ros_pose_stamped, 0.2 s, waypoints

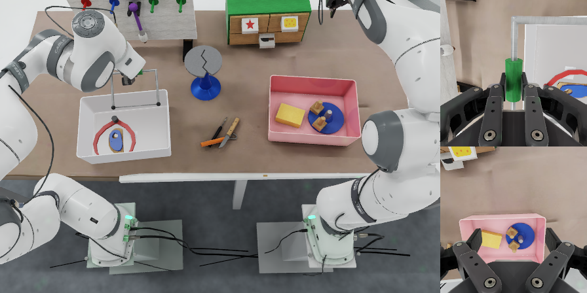R 547 -395 356, 6 -2 -100, -11 -99 2, 88. L 425 277 254, 31 0 -95, -95 -9 -31, 22. Camera -192 -12 1110, 38 1 -92, 0 -100 -1
right_pose: {position: {x: 0.5467, y: -0.3954, z: 0.3556}, orientation: {x: 0.998, y: -0.054, z: 0.029, w: 0.010}}
right_gripper: {position: 0.0876}
left_pose: {position: {x: 0.4247, y: 0.2767, z: 0.2542}, orientation: {x: -0.729, y: 0.666, z: -0.117, w: 0.108}}
left_gripper: {position: 0.0221}

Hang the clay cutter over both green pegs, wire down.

left_pose: {position: {x: 0.4608, y: 0.2703, z: 0.3146}, orientation: {x: -0.709, y: 0.645, z: -0.201, w: 0.201}}
left_gripper: {position: 0.0004}
